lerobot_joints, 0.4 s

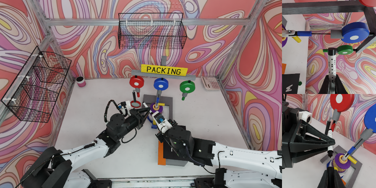R joints 67 67 41 6 38 -5, 237 -16 245, 85 44 -28, 51 -81 29, 10. L joints -40 74 29 44 10 -90, 290 22 247, 64 -77 -2, 2 -1 100, 9. Camera -114 67 872, 63 -1 -78, -2 -100 0
{"right_j1.pos": 66.6, "right_j2.pos": 67.3, "right_j3.pos": 40.8, "right_j4.pos": 6.1, "right_j5.pos": 37.8, "right_j6.pos": -4.9, "right_grip.pos": 10, "left_j1.pos": -40.3, "left_j2.pos": 74.1, "left_j3.pos": 28.9, "left_j4.pos": 44.1, "left_j5.pos": 10.2, "left_j6.pos": -90.0, "left_grip.pos": 9}

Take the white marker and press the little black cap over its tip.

{"right_j1.pos": 66.2, "right_j2.pos": 67.8, "right_j3.pos": 42.2, "right_j4.pos": 6.2, "right_j5.pos": 37.1, "right_j6.pos": -4.9, "right_grip.pos": 0, "left_j1.pos": -40.3, "left_j2.pos": 74.1, "left_j3.pos": 28.8, "left_j4.pos": 44.1, "left_j5.pos": 9.8, "left_j6.pos": -90.0, "left_grip.pos": 0}
